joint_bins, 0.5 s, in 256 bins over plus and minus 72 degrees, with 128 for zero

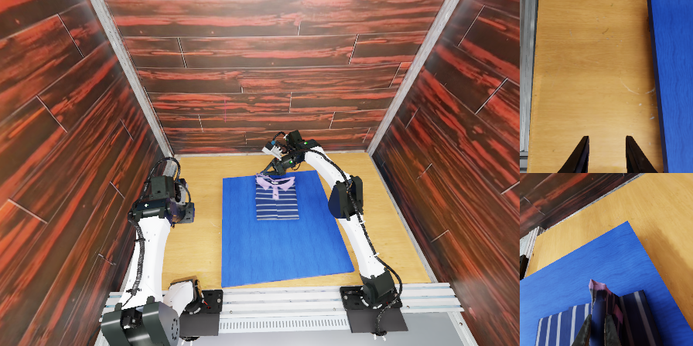R joints 22 148 145 -61 -57 -29, 467 41 168, -10 86 -50, 88 -16 -45, 12. L joints 10 60 58 -60 5 8, 247 337 202, 48 0 -88, 1 -100 0, 33. Camera -147 73 867, 66 -1 -75, -2 -100 -1

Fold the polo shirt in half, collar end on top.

128 128 129 127 128 128 0 128 128 128 128 128 128 95
